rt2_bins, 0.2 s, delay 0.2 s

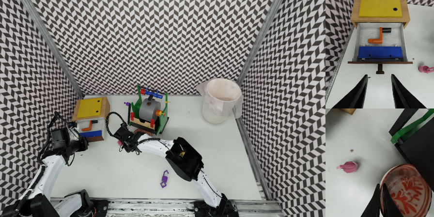R 337 115 56, 55 18 -82, 53 -83 17, 6. L 292 381 117, 64 11 -76, 17 -99 0, 50. Camera -103 -68 887, 63 2 -78, 1 -100 -1

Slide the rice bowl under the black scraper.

0 130 127 127 128 128 129 255 128 128 128 128 128 128 120
